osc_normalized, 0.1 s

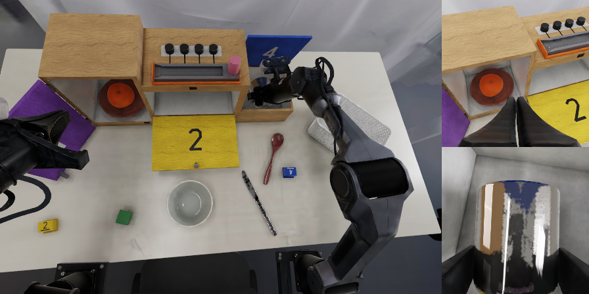R 505 -220 79, 33 17 -93, 19 -98 -11, 67. L 310 208 361, 79 -23 -57, -28 -96 0, 0. Camera 150 -6 707, 29 -10 -95, -5 -99 9

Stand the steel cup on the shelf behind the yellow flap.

[0.000, 0.000, 0.000, 0.000, 0.000, 0.000, 0.49, 0.000, 0.000, 0.000, 0.000, 0.000, 0.000, 1.00]
